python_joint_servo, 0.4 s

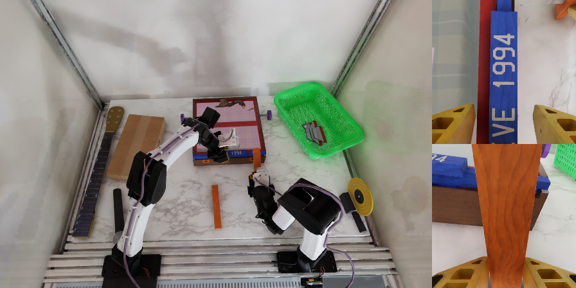R joints 41 105 14 66 37 9, 321 -166 44, 94 1 -34, 5 -99 12, 25. L joints -31 132 112 -51 28 52, 403 -37 88, 0 -56 -83, -100 -2 2, 43. Camera -104 1 986, 52 0 -85, -2 -100 -1
right.servo_j([0.721, 1.841, 0.251, 1.156, 0.642, 0.149])
right.gripper.move(0.025)
left.servo_j([-0.534, 2.296, 1.962, -0.888, 0.496, 0.912])
left.gripper.move(0.043)

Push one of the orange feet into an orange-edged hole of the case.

right.servo_j([0.715, 1.973, 0.297, 1.421, 0.643, 0.168])
right.gripper.move(0.014)
left.gripper.move(0.042)
